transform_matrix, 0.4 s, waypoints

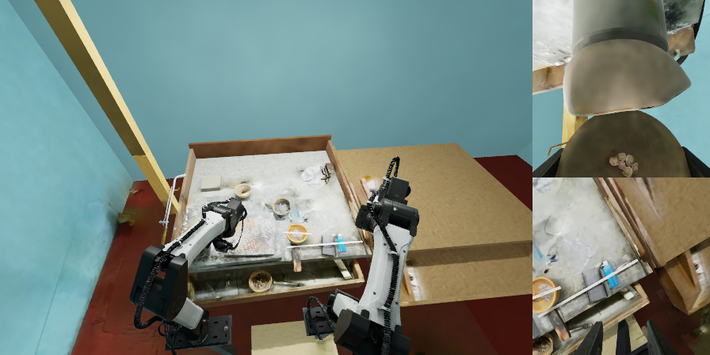R 208 -350 266, 43 -25 -87, -50 -87 0, 36. L 284 246 160, 31 75 -58, -91 41 4, 84. Camera -128 5 878, 68 -5 -73, -8 -100 -1
right matrix: 0.755 -0.498 0.427 0.208 -0.432 -0.867 -0.247 -0.350 0.493 0.002 -0.870 0.266; gripper: 0.036
left matrix: -0.267 -0.913 0.308 0.284 -0.521 0.406 0.751 0.246 -0.810 0.040 -0.585 0.160; gripper: 0.084

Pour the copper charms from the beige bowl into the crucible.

left matrix: -0.167 -0.888 0.428 0.279 -0.170 0.453 0.875 0.242 -0.971 0.074 -0.227 0.170; gripper: 0.067
